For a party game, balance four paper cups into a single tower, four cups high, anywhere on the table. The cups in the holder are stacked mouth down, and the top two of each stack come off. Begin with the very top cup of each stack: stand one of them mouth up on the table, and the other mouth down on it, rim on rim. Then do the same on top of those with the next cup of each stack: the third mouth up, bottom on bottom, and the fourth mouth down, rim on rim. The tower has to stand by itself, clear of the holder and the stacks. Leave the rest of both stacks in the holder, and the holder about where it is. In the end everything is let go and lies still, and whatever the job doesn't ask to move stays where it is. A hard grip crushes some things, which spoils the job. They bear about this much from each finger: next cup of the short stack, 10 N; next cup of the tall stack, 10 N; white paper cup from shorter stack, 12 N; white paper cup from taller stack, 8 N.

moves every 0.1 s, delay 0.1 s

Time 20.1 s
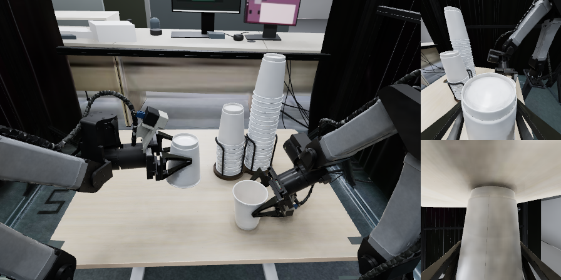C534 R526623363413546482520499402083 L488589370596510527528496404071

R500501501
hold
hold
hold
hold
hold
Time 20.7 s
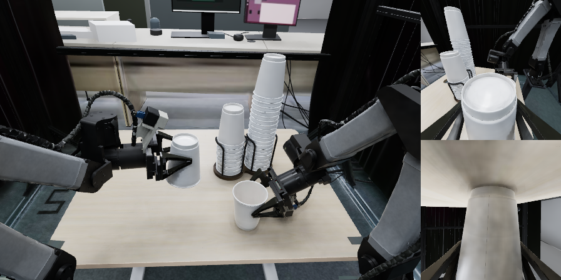C534 R526623363413545482520500402083 L488589370596510527528496404071

hold
hold
R500501500500500501510
R500501500500500501510
R500501500500500500507
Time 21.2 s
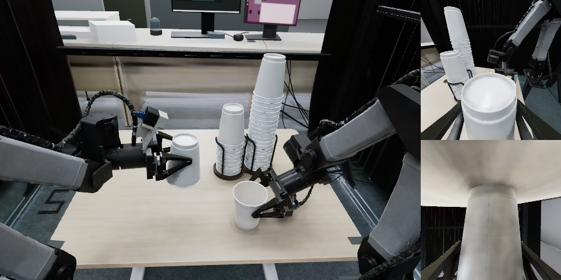C534 R526623363412545482520500402089 L488589370596510527528496404071

hold
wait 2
R503499501 L512499498501503500500
R507499502 L524498497501505499500
R515499503 L537498496501508499500
R520499504 L545494497502509498500
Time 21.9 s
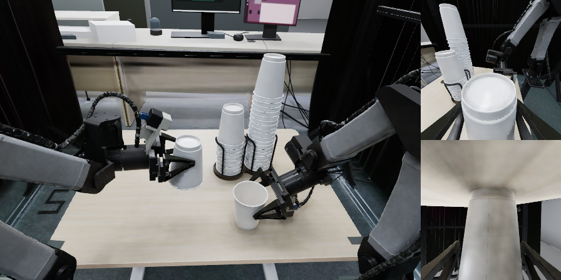C534 R528624363412545483519500402092 L494591368597512522523495403071

R519498503 L539488501503506496500
R519492498503498500500 L539486502504505495500
R520487493505498499500 L541488501504505495500
R521483492507499499500 L544488500504506495500
R522475491511501497500 L545489499504506494500
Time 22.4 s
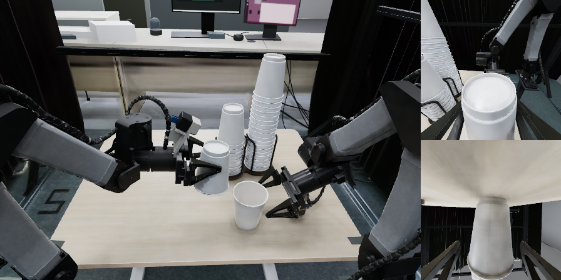C534 R535623365412546485518502402092 L508591366599510513513495401071

R524471490514502496500 L545491499503506493500
R522474488513502495500 L541493499503505494500
R524476482514503493500 L539495498503504494500
R523479479513503492500 L535495498503504493500
R520483481511503492500 L529495499503503494500
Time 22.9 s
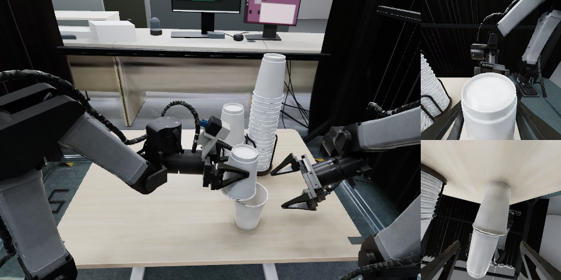C534 R544612363413548500512523403092 L524593364600507503504497400071

R516485483510503493500 L519498501502501495500
R513490484508503493500 L510497503502500496500
R512491485507504494500 L507498503502500496500
R511491487507503494500 L506500503501500497500
R508495490504502495500 L505500502501500497500
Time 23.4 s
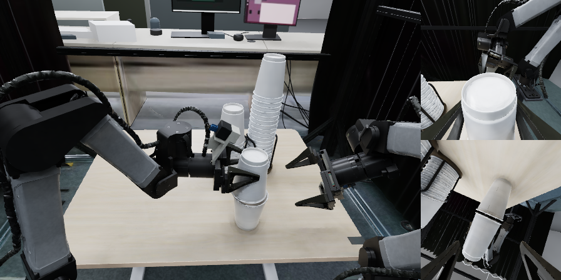C534 R550604359416552514508539408092 L528594364600504502502498400071

R507498491502502495500 L505498501
R506498492503502495500 L505498501
R506496493504502495500 L505499501
R506495493505502496500 L505500501
R506496493504503496500 L505500501
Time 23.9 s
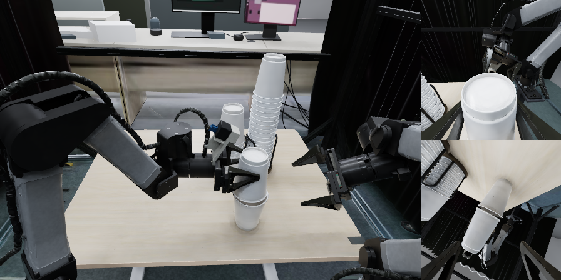C534 R552601357417553520507544411092 L529594364600503502502499400071

R506497494503502496500 L504499500
R504499495502501496500 L503496500
R503502496500501497500 L502495501
R502502497500500497500 L501497501
R502502498501500497500
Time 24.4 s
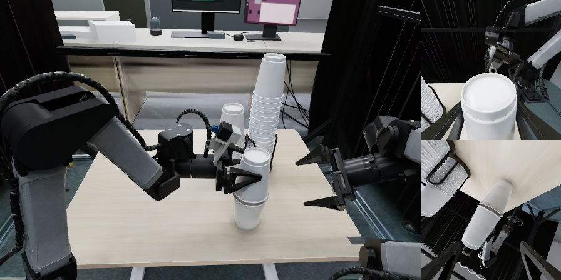C534 R553599356418553523506547412092 L530594364600502502502499400071

R502502498
R502501499
hold
hold
hold
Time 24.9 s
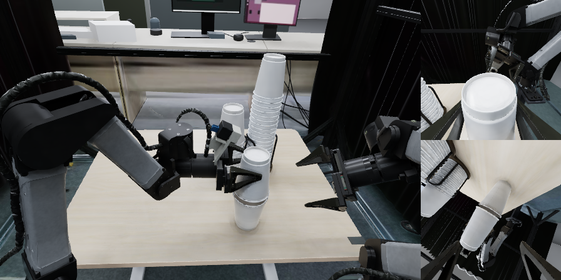C534 R553600355420555523507547412092 L530594364600502502502499400071

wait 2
L499502499
L498503498500501501500
L498504498
L498505498
L498505498
L498506498
L498505498
L498505498
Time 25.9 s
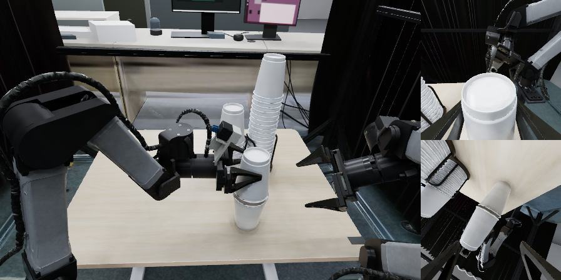C534 R553600355420555523507547412092 L530595364600502502502498400071

L498505498
L498504498
L498504498
L498503498
L498503498
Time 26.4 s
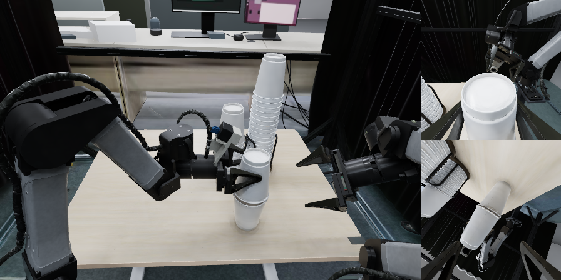C534 R553600355420555523507547412092 L530595364600502502502498400071

L498503498
L499502499
hold
hold
hold
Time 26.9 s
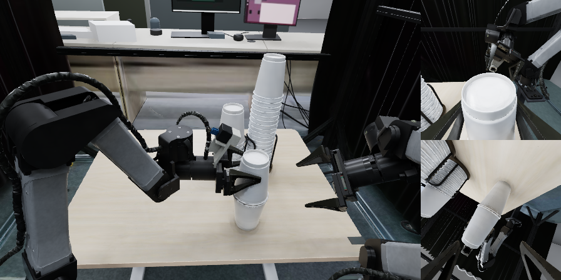C534 R553600355420555523507547412092 L529596364600502502502498400071

R501497503504500498500 L500500499501500500522
R502496506508500496500 L500500499500500500522
R504494510514500492500 L496500499500500500514
R506494514518500489500 L491501500
R507493518521500487500 L482500499
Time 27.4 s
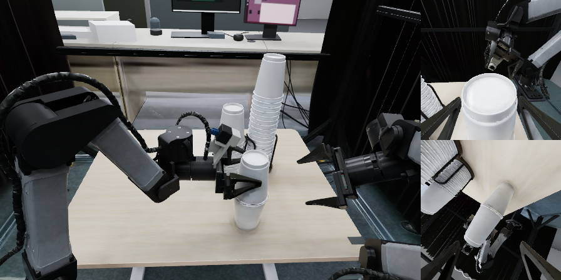C534 R554599357422556528508554416092 L529596363600503502502499400092

R507492520522500486500 L475497500
R507491523524500485500 L465492501
R508490525526500484500 L461486500503501497500
R507488528527501484500 L460484506503496497500
R507488529527501483500 L462485512503492497500
